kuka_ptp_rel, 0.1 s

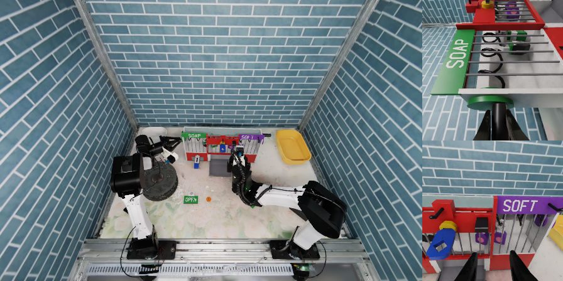R joints 50 94 44 41 55 4, 368 -76 208, 99 -9 -9, -8 -99 7, 37. L joints 10 120 62 56 73 91, 478 225 174, 45 -89 -1, -1 0 -100, 17. Camera -126 60 893, 64 -1 -77, 0 -100 1

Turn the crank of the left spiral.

R: PTP_REL {A1 -0.42, A2 0.31, A3 0.26, A4 0.21, A5 -0.31, A6 0.11}
R: GRIP(37.5)
L: GRIP(12.0)
